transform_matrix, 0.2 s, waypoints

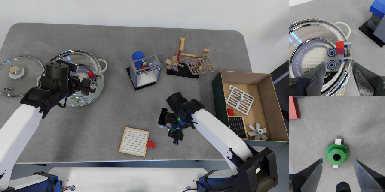R 232 -190 57, 0 -1 -100, 94 -33 0, 49. L 386 197 202, 68 -19 -71, -31 -95 -4, 43. Camera 15 -4 852, 42 -6 -90, -1 -100 6
right matrix: 0.328 0.945 -0.002 0.232 0.945 -0.328 -0.006 -0.190 -0.007 0.000 -1.000 0.057; gripper: 0.049
left matrix: 0.666 -0.305 0.680 0.386 -0.240 -0.952 -0.192 0.197 0.706 -0.035 -0.707 0.202; gripper: 0.043

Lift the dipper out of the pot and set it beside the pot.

right matrix: 0.322 0.947 -0.011 0.232 0.947 -0.322 -0.008 -0.190 -0.011 -0.008 -1.000 0.057; gripper: 0.050
left matrix: 0.671 -0.307 0.675 0.405 -0.212 -0.952 -0.222 0.188 0.710 0.006 -0.704 0.189; gripper: 0.044
